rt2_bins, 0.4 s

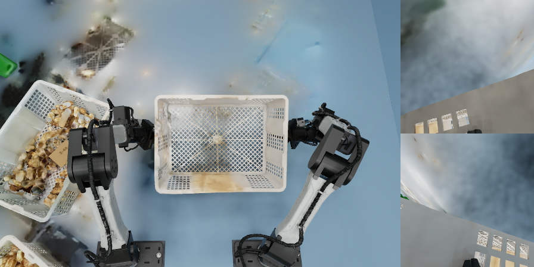R 430 -304 117, 28 73 -63, -68 -31 -67, 0. L 429 142 117, 29 -69 -66, 70 -32 64, 0. Camera 67 4 1059, 36 -1 -93, -1 -100 1

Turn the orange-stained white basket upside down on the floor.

0 127 119 138 125 128 124 255 133 126 137 130 130 127 255
